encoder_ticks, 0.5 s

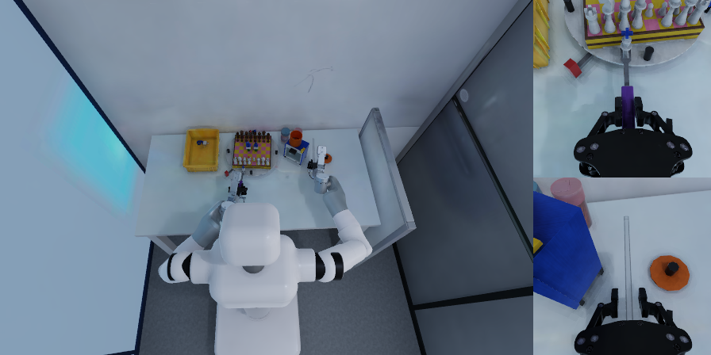R joints 29 38 -36 -82 62 28 -29, 617 -304 49, 82 -5 -58, -6 -100 0, 26. L joints -9 24 39 -118 -52 43 51, 458 89 79, 80 -12 -58, -15 -99 0, 16. Camera -175 -29 1339, 47 -1 -88, 0 -100 1
2376,2482,1635,1115,2751,2368,1722,26,1949,2321,2496,711,1460,2533,2630,16

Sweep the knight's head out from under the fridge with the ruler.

2376,2482,1635,1115,2751,2368,1722,26,1925,2308,2496,738,1458,2537,2621,0
